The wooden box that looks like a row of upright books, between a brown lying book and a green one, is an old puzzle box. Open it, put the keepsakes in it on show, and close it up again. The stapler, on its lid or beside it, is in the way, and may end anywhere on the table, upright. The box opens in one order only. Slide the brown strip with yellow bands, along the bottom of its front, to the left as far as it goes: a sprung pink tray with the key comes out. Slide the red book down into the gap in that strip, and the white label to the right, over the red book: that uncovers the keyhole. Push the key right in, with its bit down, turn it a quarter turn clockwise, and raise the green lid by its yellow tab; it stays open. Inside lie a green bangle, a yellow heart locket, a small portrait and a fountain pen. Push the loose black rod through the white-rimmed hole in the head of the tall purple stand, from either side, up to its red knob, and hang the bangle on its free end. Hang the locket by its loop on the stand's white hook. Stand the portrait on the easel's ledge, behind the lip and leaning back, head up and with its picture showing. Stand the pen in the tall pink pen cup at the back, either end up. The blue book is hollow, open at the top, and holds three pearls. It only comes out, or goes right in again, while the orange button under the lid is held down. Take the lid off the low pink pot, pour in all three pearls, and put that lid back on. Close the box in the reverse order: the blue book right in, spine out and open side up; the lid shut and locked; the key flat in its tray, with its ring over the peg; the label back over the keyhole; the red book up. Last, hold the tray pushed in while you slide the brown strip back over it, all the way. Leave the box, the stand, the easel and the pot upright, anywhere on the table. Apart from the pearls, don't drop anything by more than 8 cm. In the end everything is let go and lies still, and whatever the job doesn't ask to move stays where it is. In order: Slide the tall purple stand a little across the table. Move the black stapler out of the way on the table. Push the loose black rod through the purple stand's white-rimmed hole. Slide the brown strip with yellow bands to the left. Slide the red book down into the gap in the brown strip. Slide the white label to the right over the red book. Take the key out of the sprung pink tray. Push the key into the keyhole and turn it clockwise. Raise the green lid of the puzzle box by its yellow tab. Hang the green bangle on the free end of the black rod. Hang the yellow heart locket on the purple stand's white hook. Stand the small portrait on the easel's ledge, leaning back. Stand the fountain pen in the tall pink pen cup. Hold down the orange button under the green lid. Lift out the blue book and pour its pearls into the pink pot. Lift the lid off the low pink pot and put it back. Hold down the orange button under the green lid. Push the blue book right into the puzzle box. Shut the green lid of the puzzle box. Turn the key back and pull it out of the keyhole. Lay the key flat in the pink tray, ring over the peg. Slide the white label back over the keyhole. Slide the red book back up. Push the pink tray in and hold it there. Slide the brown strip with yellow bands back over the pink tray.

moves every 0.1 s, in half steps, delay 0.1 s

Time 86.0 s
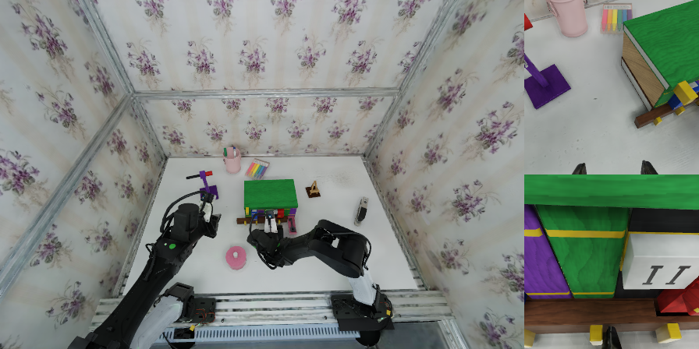C550 R516719361502548588600494501000 L461680351527559576595499467039

R537440448513498506500
R528392466529498508500
R530364485542500508500
R536378513543502504500
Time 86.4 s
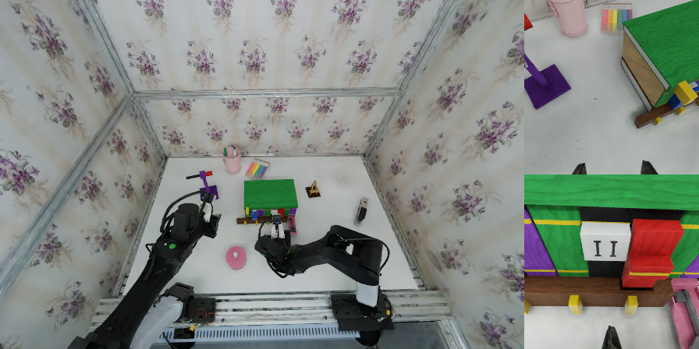C550 R520708355497539592600498503000 L461680351527559576595499467039

R536398529541502500500
R525440533528502497500
R517466527517502498500
R506484518510500500500
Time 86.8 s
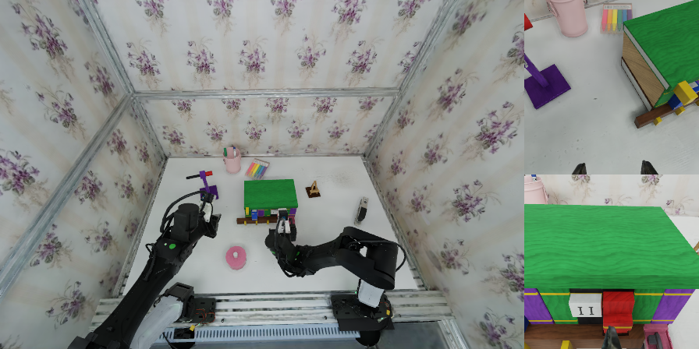C550 R523697360498524597600499502000 L461680351527559576595499467039

R504502514
R506512512
R503512513
R500512513
